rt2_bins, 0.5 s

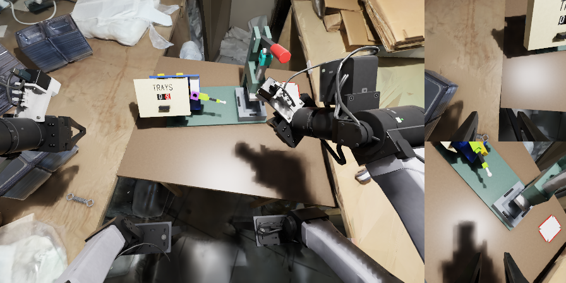R 263 -166 205, 55 27 -79, 70 -66 27, 27. L 242 319 227, 53 -7 -85, -13 -99 0, 45. Camera 32 10 599, 41 -4 -91, -6 -100 1

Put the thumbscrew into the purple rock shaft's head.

0 140 95 158 142 122 84 180 128 128 128 128 128 128 130
